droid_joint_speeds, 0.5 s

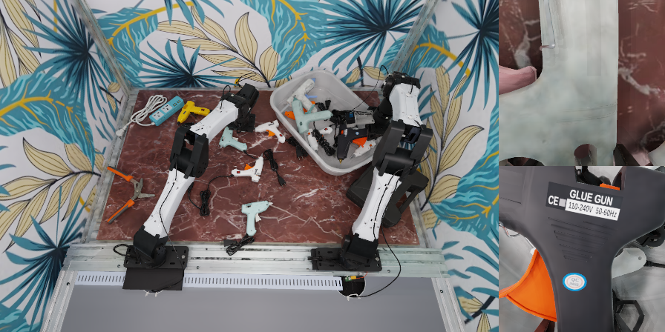R joints -17 132 122 -78 -3 -104, 439 -431 95, 4 5 -100, 100 -6 3, 44. L joints -29 153 139 -57 -8 -20, 522 41 16, 34 -4 -94, -13 -99 -1, 50. Camera -167 -9 928, 49 2 -87, 2 -100 -2

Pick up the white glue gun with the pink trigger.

[0.00, 0.01, 0.02, -0.02, 0.00, 0.00, 1.00, 0.00, 0.01, 0.02, -0.01, 0.00, 0.00, 0.46]
